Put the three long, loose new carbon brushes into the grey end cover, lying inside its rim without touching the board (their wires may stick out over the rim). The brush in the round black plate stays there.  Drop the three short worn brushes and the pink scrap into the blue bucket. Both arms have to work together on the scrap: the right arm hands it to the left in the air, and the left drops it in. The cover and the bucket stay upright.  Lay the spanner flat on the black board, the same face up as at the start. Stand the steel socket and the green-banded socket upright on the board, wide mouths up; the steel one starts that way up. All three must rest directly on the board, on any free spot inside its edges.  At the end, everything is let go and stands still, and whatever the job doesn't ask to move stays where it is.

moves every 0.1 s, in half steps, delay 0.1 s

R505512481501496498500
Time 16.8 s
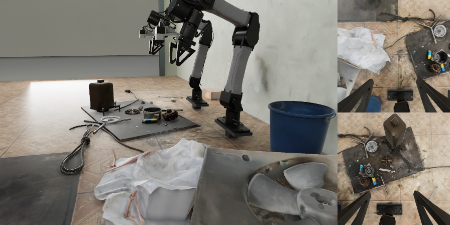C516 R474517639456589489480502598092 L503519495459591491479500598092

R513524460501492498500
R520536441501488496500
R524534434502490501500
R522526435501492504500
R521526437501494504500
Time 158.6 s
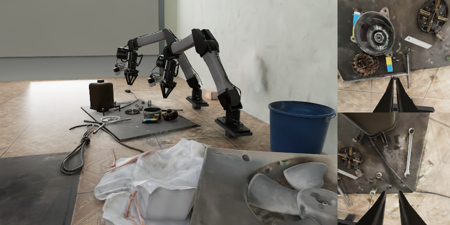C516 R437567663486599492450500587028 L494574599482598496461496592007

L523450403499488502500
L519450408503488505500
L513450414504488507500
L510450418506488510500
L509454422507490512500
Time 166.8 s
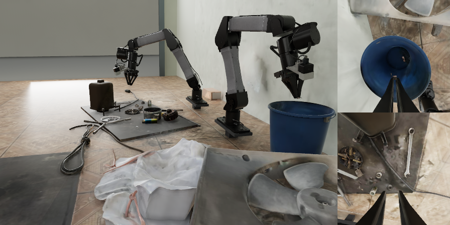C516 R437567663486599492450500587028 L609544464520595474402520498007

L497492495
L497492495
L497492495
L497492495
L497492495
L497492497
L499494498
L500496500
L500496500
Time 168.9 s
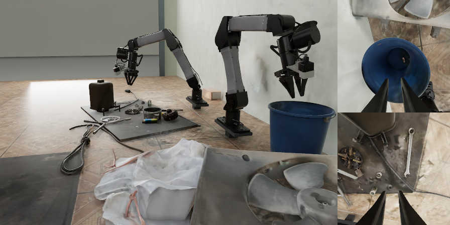C516 R437567663486599492450500587028 L609544464519594472402520498028

L499496502
L476496498498508499500
L450496494498516499500
L425496492498526501500
L412500495499530502500
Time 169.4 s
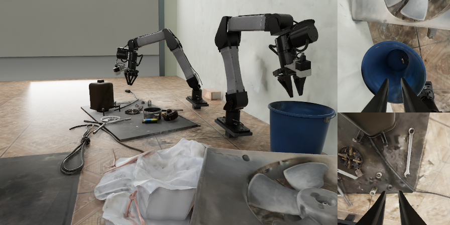C516 R437567663486599492450500587028 L605542461519593469402521504028

L409508500505530505500
L405518505509530507500
L406522509512528508500
L406522516512526508500
L408522518512524508495
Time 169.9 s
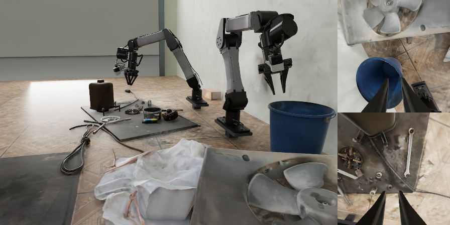C516 R437567663486599492450500587028 L587539456511592461407523528028

L409522521512524508495
L413522524513524506500
L414524526514526504500
L415524531514526504500
L418524534514526502500
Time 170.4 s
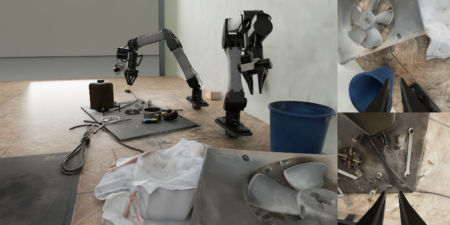C516 R437567663486599492450500587028 L567539454499592460416521550023

L420526540516526502500
L422528543516528500500
L427530548517528498500
L427532553517528498500
L430536558518526497500
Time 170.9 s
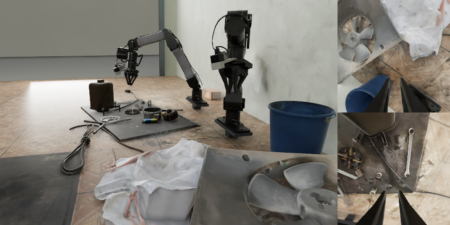C516 R437567663486599492450500587028 L548539457488592462431520570023

L434540561518526497500
L439544564518526495500
L443544565519524493500
L444542568517524492500
L446544568517524492500
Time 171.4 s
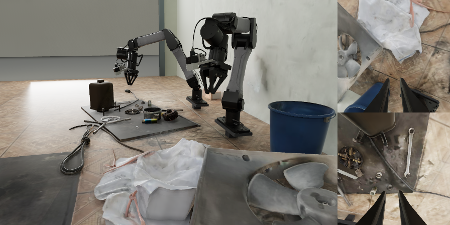C516 R437567663486599492450500587028 L532541467479593469451517585023

L452546570517524490500
L454548568515526490500
L458546571513526489500
L461546574513526489500
L462544577511528489500
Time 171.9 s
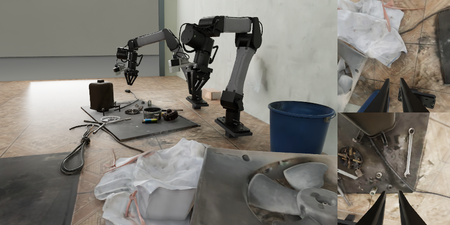C516 R437567663486599492450500587028 L519544480474594479473514595023

L465544575509526488500
L468544578509528488500
L472544577508526488500
L480544580508526488500
L484544581506526487500
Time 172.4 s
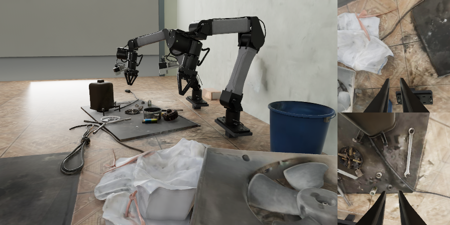C516 R437567663486599492450500587028 L510548496473596489499511599023

L490544580506524487500
L492544581504524486500
L496544582502524484500
L497544580502524484500
L499544579500522485500
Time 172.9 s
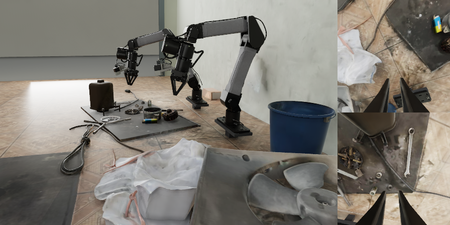C516 R437567663486599492450500587028 L505551512474597496521509597023

L500544575500522485500
L500544577498522485500
L498544574496522484500
L496542576495522486500
L492534575495524488500
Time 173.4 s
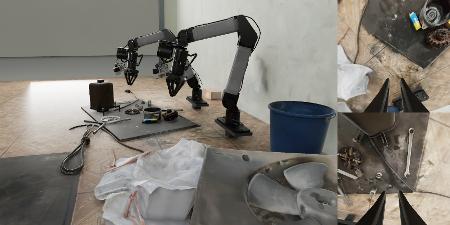C516 R437567663486599492450500587028 L503557532481598503545506589023

L486528573496524493500
L484522574495524495500
L483522576495524495500
L485524577496526493500
L485526577494526492500
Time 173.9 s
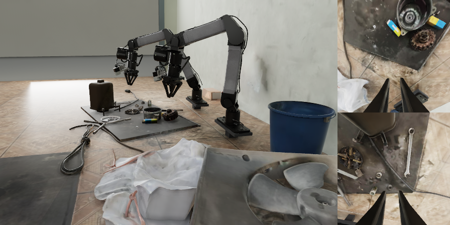C516 R437567663486599492450500587028 L500562549486599505563505578023

L488528575494528492500
L489528578494532492500
L491528578494532492500
L491528578494534490500
L493528579492534490500
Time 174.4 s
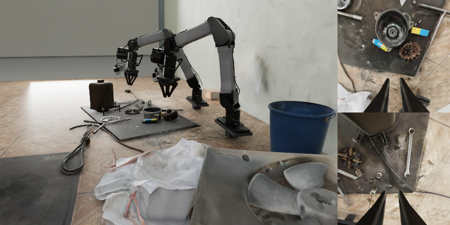C516 R437567663486599492450500587028 L496565565489599506576504565023

L496530576492534490500
L501534573489534489500
L503536571489534487500
L506536568487534486500
L512542561484534483500
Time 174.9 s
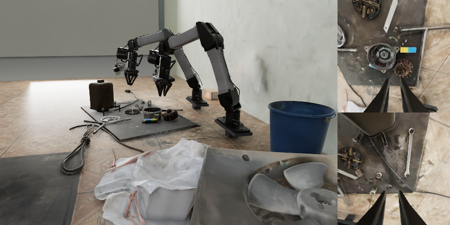C516 R437567663486599492450500587028 L489568586490599509589505544023

L518546557482534483500
L519556553480534482500
L520564547480534482500
L524554519480524482500
L527558507482518483500
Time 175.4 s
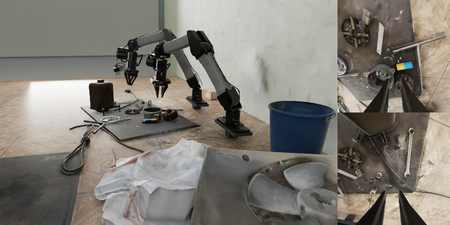C516 R437567663486599492450500587028 L486574603493599508597505525023

L527560499481514485500
L524562502483514485500
L525556499483512485500
L525554490485508488500
L523548485487504488500
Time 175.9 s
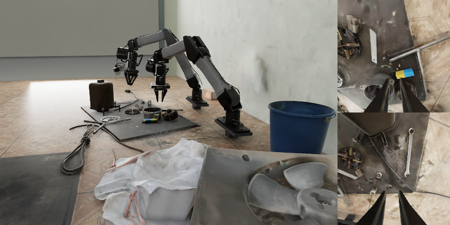C516 R437567663486599492450500587028 L486581607496600505599503516023

L523550484489502489500
L523554485489502489500
L523560484487502488500
L525564484487504488500
L526564482487504488500
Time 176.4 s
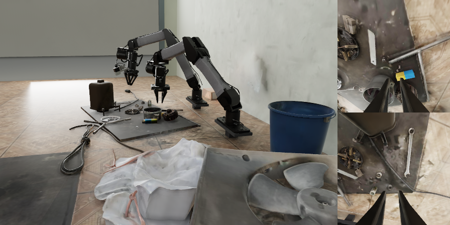C516 R437567663486599492450500587028 L486583608496600505599503516023

L526564482487502488500
L526556482487502488500
L526550482489502489500
L528546481487502488500
L528544481487502488500
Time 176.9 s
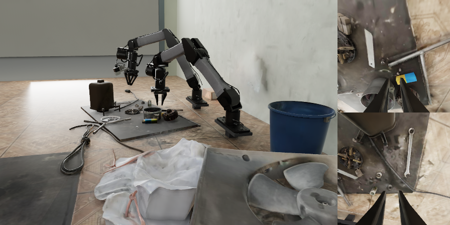C516 R437567663486599492450500587028 L486586608496600505599503515023

L528542481489502489500
L528542481489502489500
L528542481487502488500
L526538482488502491500
L526538482488502491500
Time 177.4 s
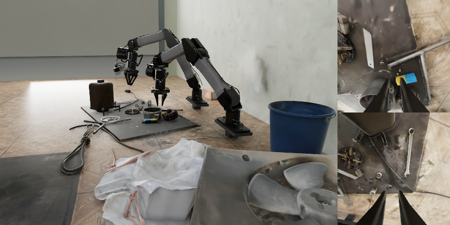C516 R437567663486599492450500587028 L486587608496600505599503515023

L526538482488502491500
L526538480487502488500
L526538480487502488500
L524534482488502491500
L521528483490500491500
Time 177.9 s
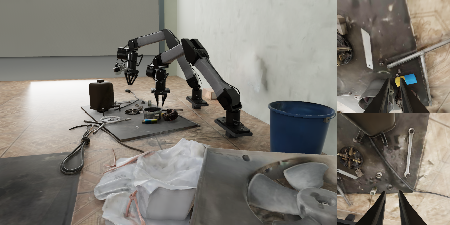C516 R437567663486599492450500587028 L487588608497600504599502515023

L521526483490500491500
L519524484489500493500
L519524484490500491500
L519524484490500491500
L519524484489500493500
L519524484489500493500
L519524484490500491500
L517524484492500492500
L517524482489500493500
L517524484489500493500
L517524484490500491500
L519532482492500492500
L522540481492500492500
L524544482490500491500
L521534485491500493500
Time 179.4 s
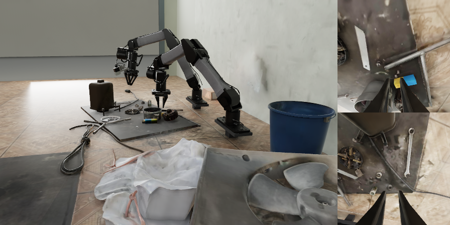C516 R437567663486599492450500587028 L488590607498600503599501514023

L518532488493500494500
L520536487493500494500
L523538485493500494500
L520534487493500494500
L517526490495500495500
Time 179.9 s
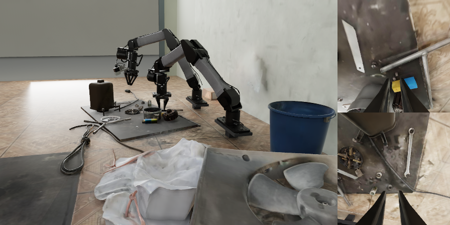C516 R437567663486599492450500587028 L489594606499600502599501514023

L515518492495500495500
L515518490493500494500
L518518488493500494500
L518518488493500494500
L518518488493500494500
L518518486493500494500
L518518486493500494500
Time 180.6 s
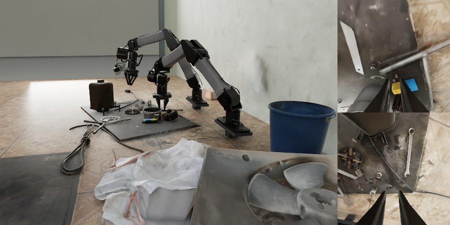C516 R437567663486599492450500587028 L489595607498600503599501514023

L513514489493500494500
L510510492495498495500
L510510492495498496500
L510510492495498496500
L510510492495498496500
L508510492495498496500
L509510490495498496500
L507510489495498496500
L507510489495498496500
L509510490495498496500
L509510490495498496500
L509512490495498496500
L507514489495498496500
L507518489495498496500
L507522489495498496500
L509528490495498496500
L507532489
L507534489
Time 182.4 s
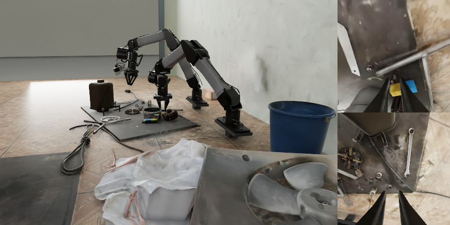C516 R437567663486599492450500587028 L490596606499600502599501513023

L507534491
L507528491
L507522491
L507518491
L507516491
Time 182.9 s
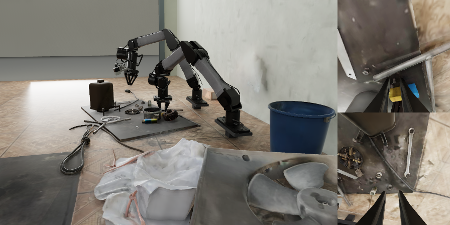C516 R437567663486599492450500587028 L490598606499600502599500513023

L507516491
L507516491
L507516491
L507516491
L507516491
L507516491
L507516491
L507516491
L505512491
L506512493
L507512491
L507512491
L505512491
L507514491
L506512493
L505512491
L507512491
L506512493
L504512493497498497495
L505512491497498497495
L505512491497498497492
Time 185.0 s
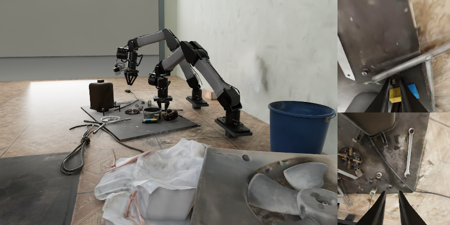C516 R437567663486599492450500587028 L491599606500600502599500513020

L502512492497498497492
L500512492496498499492
L499512489496498499494
L496512491496498499495
L495512488496498501495
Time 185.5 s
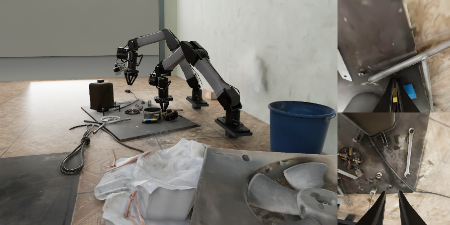C516 R437567663486599492450500587028 L492599606501600502599498513006

L496512491496498501495
L496512491496498501495
L495512488496498501495
L495512488496498501506
L495512488
L495512488
L495512488
L495512488
L495512488
L495512488
L496512491
L498512491
L498512491
L498512491
L498512491
L498512491
L498512491
L498512491
L498512491
L498512491
L498490491
L498468491
L498438493
L495410495
L496384493
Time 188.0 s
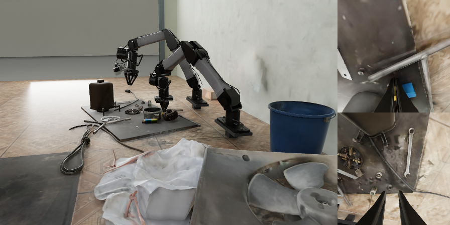C516 R437567663486599492450500587028 L492598606501600500599499512005

L499372487501496502500
L507368467499492502500
L509360451501488502500
L507356436504482507500
L507362423508480510500
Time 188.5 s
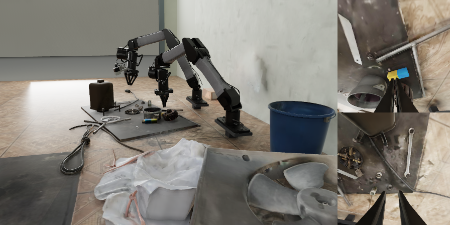C516 R437567663486599492450500587028 L492586604503600499599498515005

L515386409506476510500
L519410401504474507500
L518426403504474509500
L513434408505474512500
L507434415508474517500
